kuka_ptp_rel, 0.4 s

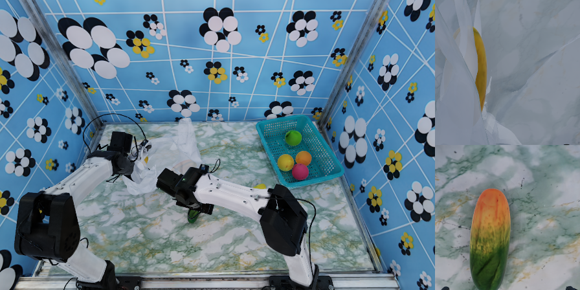R joints 61 114 96 -65 19 74, 248 24 121, 34 -6 -94, -26 -97 -3, 74. L joints -5 93 65 -35 -2 27, 387 273 113, 45 -1 -89, -48 -85 -23, 72. Camera -117 -46 879, 63 1 -77, 0 -100 -1

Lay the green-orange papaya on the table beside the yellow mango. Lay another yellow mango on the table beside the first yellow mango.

R: PTP_REL {A1 3.56, A2 5.04, A3 5.57, A4 -1.61, A5 1.61, A6 3.74}
R: GRIP(73.2)
L: PTP_REL {A1 4.39, A2 0.74, A3 0.54, A4 0.58, A5 0.60, A6 2.91}
L: GRIP(73.2)
